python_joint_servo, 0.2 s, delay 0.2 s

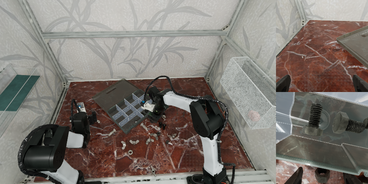R joints 29 120 87 -49 -3 -23, 365 -87 20, 9 13 -99, 80 -60 -1, 60. L joints -3 92 21 50 -18 -2, 384 342 81, 90 27 -35, 27 -96 -7, 93. Camera -120 36 816, 67 -3 -74, -5 -100 0
right.servo_j([0.513, 2.100, 1.526, -0.854, -0.060, -0.403])
right.gripper.move(0.060)
left.servo_j([-0.049, 1.603, 0.363, 0.870, -0.319, -0.038])
left.gripper.move(0.093)

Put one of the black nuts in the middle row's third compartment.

right.servo_j([0.511, 2.100, 1.512, -0.859, -0.055, -0.416])
right.gripper.move(0.061)
